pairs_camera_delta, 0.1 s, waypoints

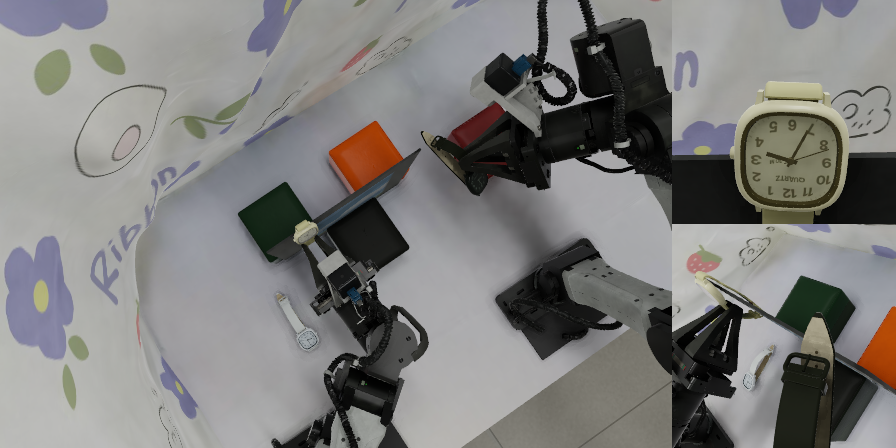R 165 -81 668, -82 17 54, 26 -74 63, 13. L -35 27 754, -60 -79 13, 80 -59 10, 15. Camera 977, 0 -11 -99

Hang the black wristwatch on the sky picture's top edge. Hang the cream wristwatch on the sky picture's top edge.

R: position x=+0 y=-1 z=+0 rotation rx=-0.1 ry=+0.2 rz=+0.1 grip=-4 | L: position x=+1 y=-1 z=+9 rotation rx=+1.4 ry=+0.9 rz=-0.3 grip=-4
